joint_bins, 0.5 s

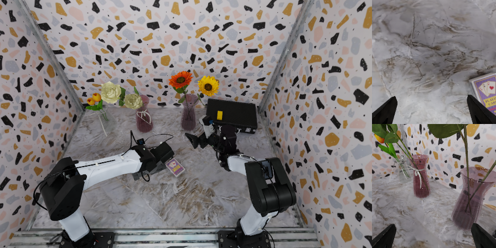R joints 13 96 42 44 -34 -5, 422 -122 204, 69 71 -14, 72 -70 0, 98. L joints -50 102 71 -51 -31 -72, 287 96 96, 48 23 -85, 42 -91 -1, 97. Camera -132 -60 888, 65 -2 -76, -1 -100 2

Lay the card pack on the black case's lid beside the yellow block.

163 107 125 64 170 123 255 164 56 63 165 145 207 255
